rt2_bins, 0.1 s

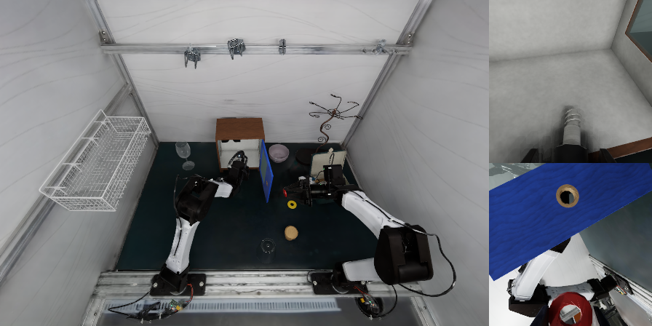R 291 -120 194, 16 93 -33, -47 -22 -86, 33. L 540 67 50, 89 -18 -43, -20 -98 2, 46. Camera -130 65 883, 64 -1 -77, -1 -100 1

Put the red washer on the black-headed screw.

0 128 128 128 128 128 128 194 127 129 126 126 117 128 131
